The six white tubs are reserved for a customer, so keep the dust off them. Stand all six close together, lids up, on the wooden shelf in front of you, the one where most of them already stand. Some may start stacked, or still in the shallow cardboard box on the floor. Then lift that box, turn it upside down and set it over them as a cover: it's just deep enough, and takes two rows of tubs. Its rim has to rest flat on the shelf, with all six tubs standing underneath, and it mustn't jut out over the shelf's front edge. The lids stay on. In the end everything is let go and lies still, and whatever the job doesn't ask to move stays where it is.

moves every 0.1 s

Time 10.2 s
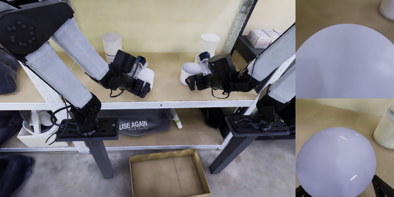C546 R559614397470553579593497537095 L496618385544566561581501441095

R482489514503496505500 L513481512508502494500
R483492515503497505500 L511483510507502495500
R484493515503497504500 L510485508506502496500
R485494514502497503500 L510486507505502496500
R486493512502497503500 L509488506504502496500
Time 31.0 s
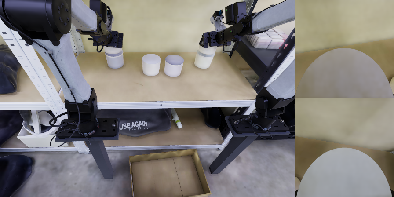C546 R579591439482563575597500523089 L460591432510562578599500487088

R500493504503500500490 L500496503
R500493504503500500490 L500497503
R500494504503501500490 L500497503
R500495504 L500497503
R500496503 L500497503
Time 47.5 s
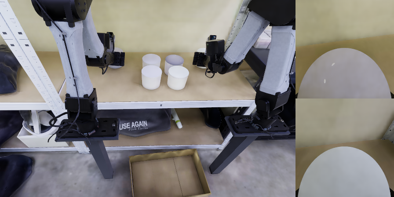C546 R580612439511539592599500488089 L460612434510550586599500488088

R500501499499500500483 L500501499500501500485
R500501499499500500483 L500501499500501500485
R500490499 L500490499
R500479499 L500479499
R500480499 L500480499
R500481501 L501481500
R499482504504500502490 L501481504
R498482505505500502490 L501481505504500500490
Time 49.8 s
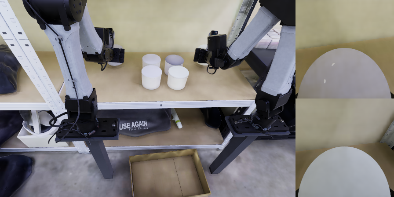C546 R580607439511539591599499489089 L460608433510551585599500488088

hold
hold
L511500489500504500490
L522500478500507500490
L526502473500508500490
L528509465498509500490
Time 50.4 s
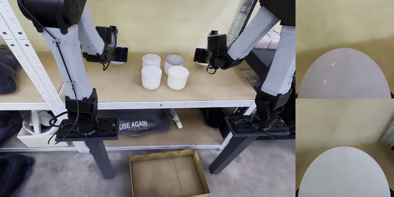C546 R580607439511539591599499488089 L467604430516547587598500482088

L527515462496508500490
L523516463495507501490
L522520467496506501490
L518524470496505501490
L508530477496502501490
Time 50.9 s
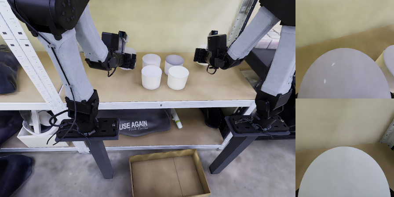C546 R580607439511539591599499488089 L478605420527547584595501469088

L500533484495499501490
L494528490495497501490
L493525491495497501490
R499486499 L493521490495497501490
R497471498 L493522489494497501490
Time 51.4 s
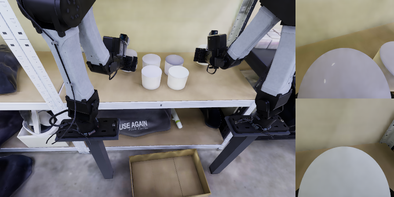C546 R580605439511539591599499488089 L479607420528544585595501468088

R497458497 L493524488493497501490
R497465497 L492526487492498502490
R493474493497499498490 L493523489493498502490
R490483488493499497490 L496514493495499501490
R487481485491499496490 L498506498
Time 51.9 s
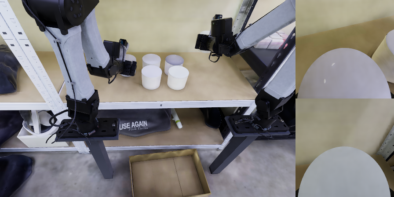C546 R577588439509535593599501489089 L478612417526549583595500470088

R491484489493499498490 L499502499
R484491486495499498490 L499502499499500500514
R476504481494499497490 L500502499499500500507
R465510476493497497490 L500502499499500500506
R473506481495498498490 L499506497
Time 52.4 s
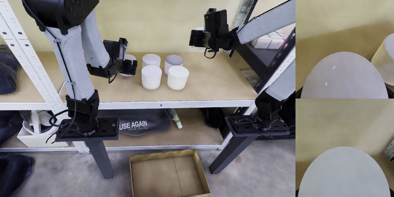C546 R565582434504537593600501495089 L478611418526547584595500470094

R477504484496500498490 L497503490497500501500
R477505484497501498490 L495500483496500501500
R470506481497500497490 L492496476496500501500
R475509484496499497490 L493498478496500502500
R476513484495500496490 L492503476494500502500
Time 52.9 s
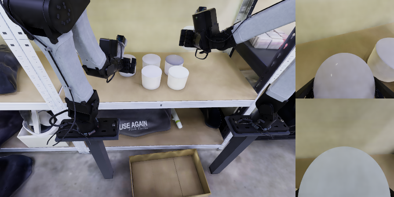C546 R553579428498535594600503501089 L477606415527544586595500470094

R476517484495501495490 L491507473492500503500
R471518481495500494490 L490506469492500503500
R476518484495500494490 L491507475493500503500
R477517484495500494490 L491510475492500503500
R477516484496501494490 L490513473490500503500
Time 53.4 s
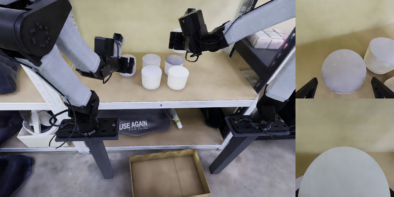C546 R539579421494535593600505505089 L476601408527543586595500470094

R472516482496500493490 L489510469491500503500
R477517483496500493490 L491511475491500503500
R478518484496500493490 L491515475490500503500
R479518484496501492490 L490518474489500504500
R473518482496501491490 L490515472490500503500
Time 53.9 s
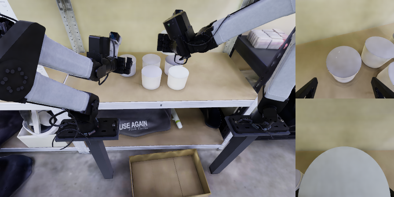C546 R525579415489535593599506509089 L474596401527542587595500470094

R479518484496500491490 L491515477491500503500
R480519483497500491490 L481516485487496504500
R481520483497501490490 L470517492484492504500
R474519482497501490490 L463509497484489504500
R480519484497500490490 L474499499489492503500
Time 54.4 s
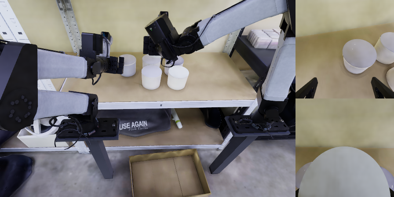C546 R510579408484536592599507514089 L463597400515549586599500483094

R481519483498500490490 L478495499491494502500
R482520484498500489490 L476496498490494502500
R475520483498500489490 L468494500489491502500
R482520484498500489490 L478495500490495501500
R482520483498500488490 L480498499489495501500
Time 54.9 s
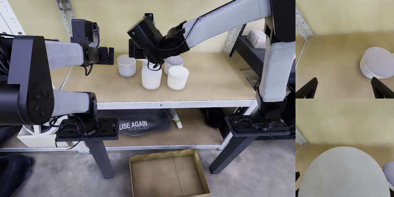C546 R497578401479536591598509519089 L451591402501554584600500498094

R482521484499501488490 L478499498488494500500
R475521483499500488490 L471496499488492500500
R484522485499500488490 L478496499490494500500
R484523484499500487490 L478497498489495499500
R482522484500500487490 L477498498488494499500
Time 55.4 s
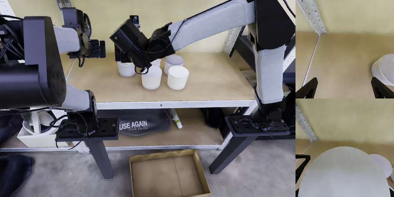C546 R484578395475537590597509523089 L440588404490560579599500512094

R475521483500500487490 L470495500488491498500
R484523484500500487490 L479496498490494498500
R498524490500501486490 L476496498489493498500
R511524497501503486490 L472496498488491497500
R514522501501503487490 L468494499488489497500
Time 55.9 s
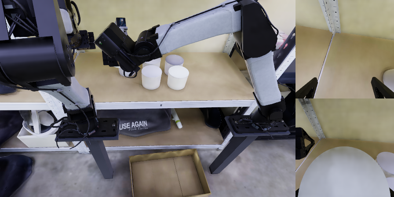C546 R475578389472537589596509526089 L428583408481566573597500526094

R513521503501504487490 L480498496490493497500
R513521502501503488490 L492504492491496498500
R513521503501503488490 L499509489492498498500
R512520502500503489490 L500508490493499498500
R510517502500502490490 L500506492494499498500
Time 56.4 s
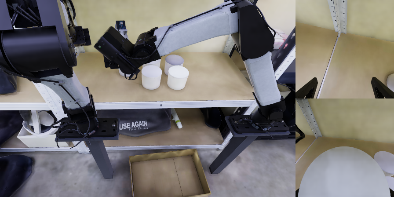C546 R476582390476538589597503525089 L424582408478568570596500529094

R508512501500501493490 L500506492494499498500
R505504501500501496490 L499505493495499498500
R503499501 L499503495496499499500
R502513501 L499502496
R500526502 L500501498
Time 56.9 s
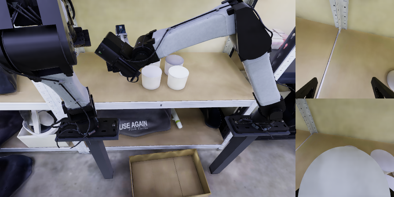C546 R478585390479539590597497524089 L424583406479572566595500530094

R500539502
R499550502
R498550502
R496541502500500504490
R495528502500499506490
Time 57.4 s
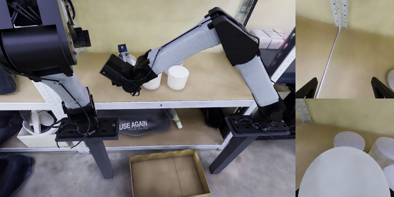C546 R480602391482540590597493523089 L424583406479572566595500530094

R494521502501499507490
R495518502501499506490
R495518501500499505490
R497518501500499503490
R498516501
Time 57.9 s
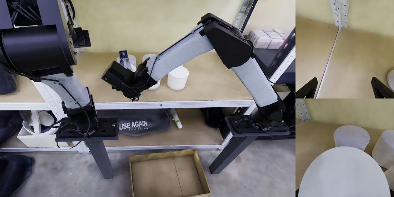C546 R479608391480539590597496523089 L424583406479572566595500530094

R498513501
R498513501
R498513502
R499515503
R499514502
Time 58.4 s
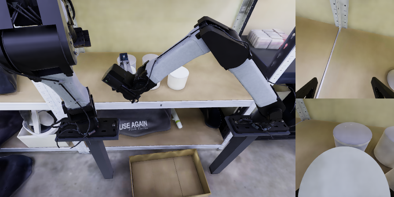C546 R478611392481539590597498522089 L424583406479572566595500530094

R499512501
R499509500
R498507499
R499508499
R499507499
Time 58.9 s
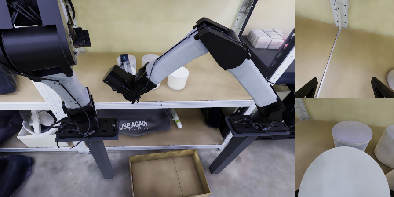C546 R478611392480538590598498522089 L424583406479572566595500530094

R499507499
R499507499
R500507499
R500507499
R500506499
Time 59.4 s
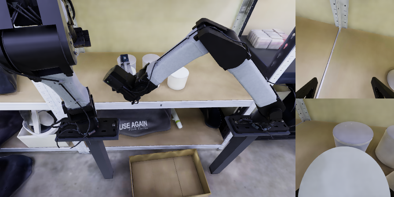C546 R478611392479537591597499523089 L424583406479572566595500530094

R500506499
R500506499
R500506499
R500506499
R500506499
R500506499
R500506499498499499514
R500505499498499499506
R500505499499499499505
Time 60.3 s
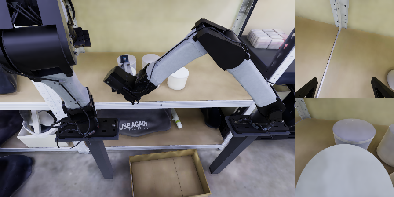C546 R478613393479538590597499523093 L424583406479572566595500530094

hold
R501495499
R501494499
R502491493
R503489488
R504486484
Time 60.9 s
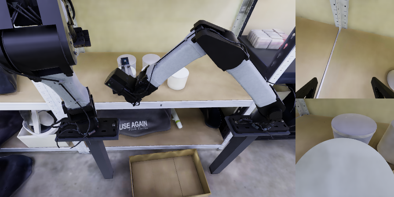C546 R479615392479540589597497524093 L424583406479572566595500530094

R504481480
R504476479502502502500
R505471480502502503500
R508463474503503504500
R510457467503503505500
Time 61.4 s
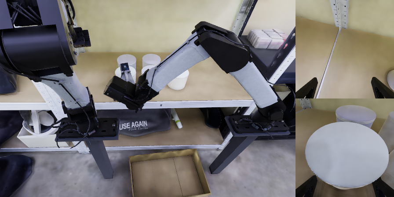C546 R480616383478542588596495526093 L424583406479572566595500530094

R508459473504503505500
R510460471504503504500
R513462470504504503500
R513466478504504502500
R520460491503503503500 L515502498498503500500
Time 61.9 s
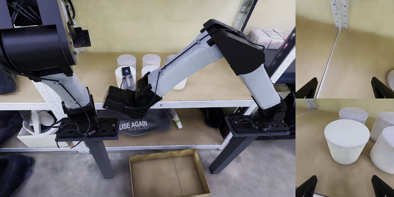C546 R483612370478542588596495527093 L424583406479572566595500530094

R527453505502501505500 L530504496495506500500
R535449514501500505500 L543505493493508501500
R524455514501500506500 L536505491493506500500
R519461514500498506500 L533506484492505501500
R521468511499496505500 L533508480490504501500
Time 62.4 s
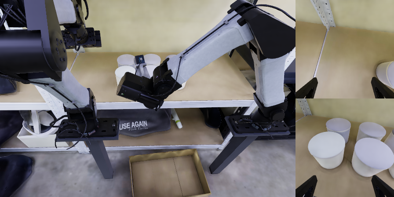C546 R496602374478543588596494527093 L437583407484574565598503521094

R529468512499495503500 L541509478489507502500
R517467510499496506500 L531508480490505502500
R515465511499496507500 L528509477490504503500
R519469511499495506500 L529509474489505504500
R529470512498494504500 L537510471489508505500
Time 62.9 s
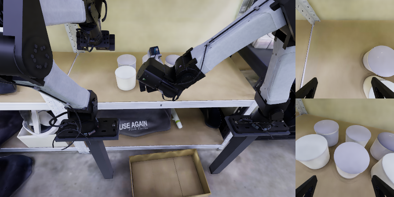C546 R509597379476546585595493531093 L453585403490579561599506508094

R519471510499496505500 L526508475490505504500
R517470510499495506500 L523509473491505505500
R519473510499494506500 L524509471490506506500
R530474512498494504500 L532510467490509507500
R519473510499495505500 L522509472491506506500
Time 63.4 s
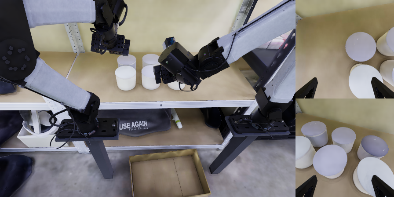C546 R521592384473549583594495534093 L468585397496582557599510494094

R517473509500494506500 L519511472491506507500
R520477509499493504500 L519513470490506508500
R530478512499493503500 L528515466489510510500
R519476509500494505500 L518514472490507509500
R519477508500493504500 L515516473491506509500
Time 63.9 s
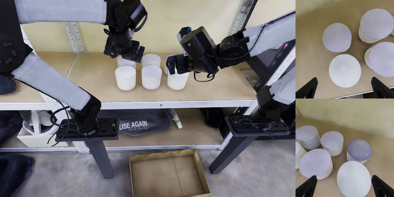C546 R533587389469551580593497538093 L481587390500585553597513480094

R522481508499492502500 L516517471491506509500
R531481511498492502500 L524519467490509510500
R522481507499493502500 L515516473491506509500
R521484504499491501500 L512516474492505509500
R524489505498490499500 L513517472492506510500
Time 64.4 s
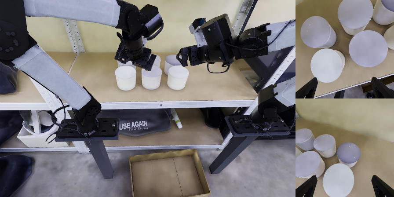C546 R544582394465552578591499541093 L493591382503588548594514468094

R533489508497491499500 L520520467491509511500
R523487504499492500500 L511518472492507511500
R520489501499490500500 L508518473493506511500
R522492502498488499500 L510519471493507511500
R531490506498489499500 L516522466492509512500
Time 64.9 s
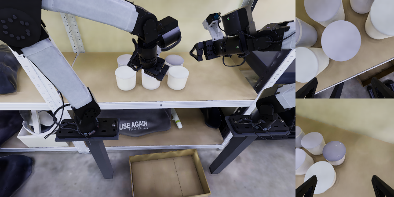C546 R558580400465556575590499543093 L505596374504591542588516456094

R520488502499489500500 L508520472494507511500
R516489500499487500500 L506521472494506511500
R517488501499486501500 L508522470494507511500
R527484507501488501500 L514526465493510513500
R515479503503488502500 L507522472494507511500
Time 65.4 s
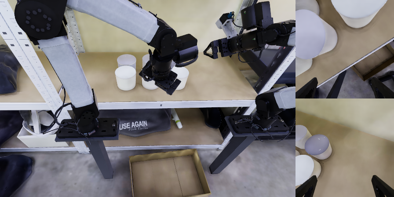C546 R574583405465563570590500544093 L515603365502593537581520445094

R511476503504485503500 L505523472494506511500
R512473506505485503500 L506525470493507510500
R523473512505487503500 L512530465492509511500
R512476508505487502500 L507525470493508510500
R497478503506486502500 L505526470493507509500
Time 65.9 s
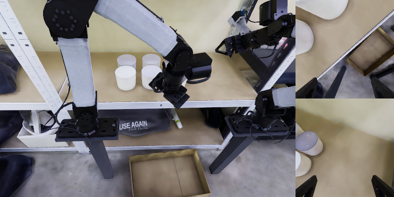C546 R585582408462565566587502549093 L522610356499594533573523436094

R487478499507487502500 L505528469493507510500
R488477500507490502500 L507534464493509511500
R490477501507493502500 L502529470494507510500
R491477502507495502500 L499529470494506510500
R492477503507495502500 L500530470493506510500
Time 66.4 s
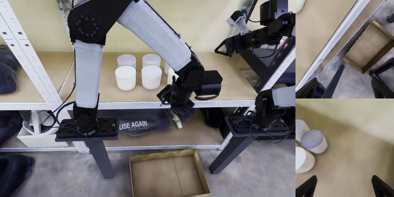C546 R583580407457564564583502555093 L529619348498596529566523429094

R494480503506496502500 L502537466493508512500
R496486501505497502500 L497531471494507511500
R498492500503499501500 L495531471494507511500
R499496500 L497531470494507510500
L501537466494508511500
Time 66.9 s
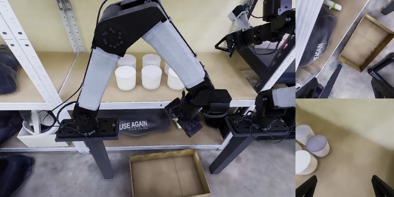C546 R582576408453560565582501558093 L536630339497597525559522422094

L495531471494507511500
L494531472494507511500
L494531472494508510500
L498538469494509510500
L491532472495509511500
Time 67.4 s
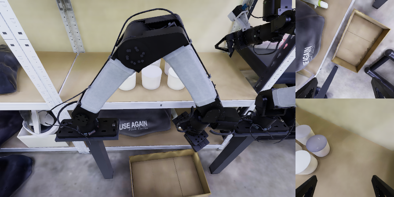C546 R582576408453560565582501558093 L543641330496598521552520417094

L491533473495509511500
L493533473495510510500
L496539469494511510500
L489533474495509511500
L488534474495510511500
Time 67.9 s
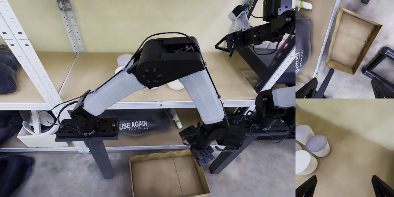C546 R582576408453560565582501558093 L549651322497599517545516412094

L490535474495510510500
L493541470495511509500
L486535475495510510500
L485535475495510510500
L487537475495511509500
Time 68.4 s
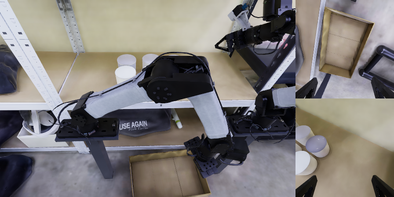C546 R582576408454560566582500558093 L555661314499599513537512408094

L492543471495512508500
L485537475496510509500
L483537475495511510500
L484538475495511509500
L488543474495511508500
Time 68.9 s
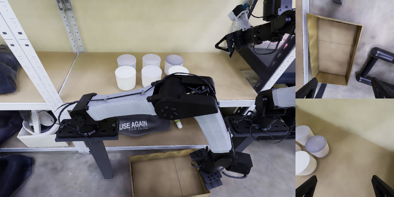C546 R582576408454560566582500557093 L562672307503600508528507404094

L482538478496510509500
L478536480496510509500
L478531482496509509500
L480530483496509508500
L478529484497509509500
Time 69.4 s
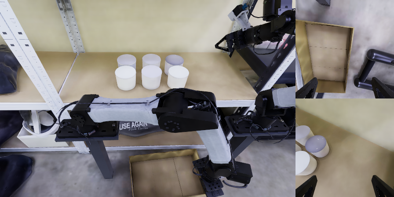C546 R582576408454560566582500557093 L565680301506600504521503402094

L475527486498508509500
L474525488498507509500
L473524489498507510500
L473524490498507510500
L474523490498506510500
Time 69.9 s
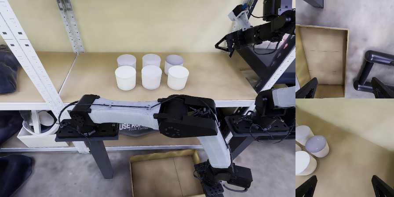C546 R582576408454560566582500557093 L567684298507600502518501402094

L472523490499506510500
L471522491499506510500
L469520493499505510500
L469518494499505510500
L469517495500505510500
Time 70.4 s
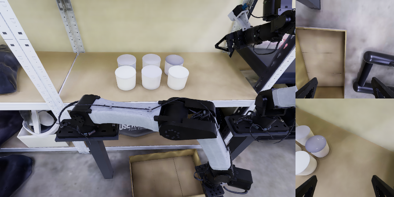C546 R582576408454560566582500557093 L568685297508600501516500401094

L468517496500504511500
L467517496500504511500
L470516497500504510500
L475511499501503509500
L481506502501501507500
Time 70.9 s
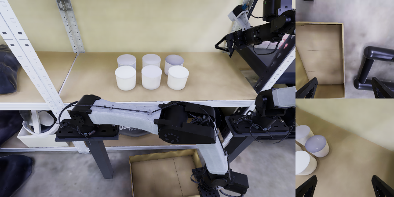C546 R582576408454560566582500557093 L563689295503600500512499401094

L486503504501500505500
L492501504501500503500
L496500503
L501499501
L502499501
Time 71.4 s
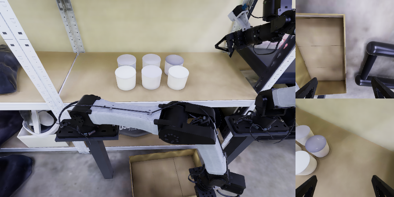C546 R582576408454560566582500557093 L560690295499600501512501401094

L502499501
L502499501
L502499501
L502499501
L502499500
L502499500
L502499500
L502499500
L497513499500499500485
L492527498500499500485
L489540498500499500492
L490547496499499498483
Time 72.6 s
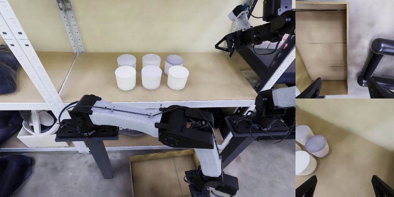C546 R582576408454560566582500557093 L554698297494600502511502401075

L495545493499498496483
L502540489498498494491
L509538488498498492481
L511535489498498493481
L510531491498497494491
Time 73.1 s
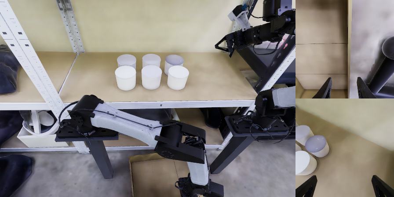C546 R582576408454560566582500557093 L549715296494600502511503401045

L509525492498497495500
L509519493498497495500
L510515493498498495489
L511513493498498495489
L511511493498498495494
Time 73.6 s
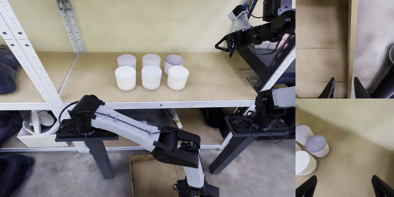C546 R582576408454560566582500557093 L549723296496600502512502401034

L510510493499498496500
L509510494499498496500
L508510494499498497500
L505509495
L503506496
